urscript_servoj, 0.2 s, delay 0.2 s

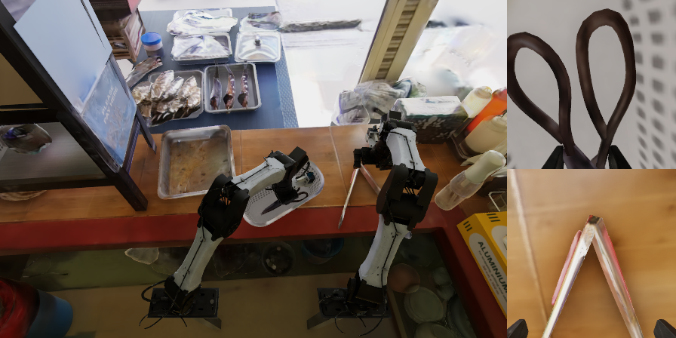R joints -16 124 109 -66 -2 -13, 441 -377 88, 16 0 -99, -6 -100 -1, 94. L joints -42 133 109 -59 4 25, 346 -69 24, 5 -12 -99, -93 -38 0, 34. Camera -130 33 923, 56 1 -83, 0 -100 -1
servoj([-0.2765, 2.1673, 1.9024, -1.1583, -0.0398, -0.2193]) # right
rq_move(3) # right
servoj([-0.7382, 2.3200, 1.9041, -1.0358, 0.0624, 0.4346]) # left
rq_move(162) # left

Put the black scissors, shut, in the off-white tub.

rq_move(0) # right
servoj([-0.7347, 2.3004, 1.8655, -1.0077, 0.0642, 0.4202]) # left
rq_move(191) # left
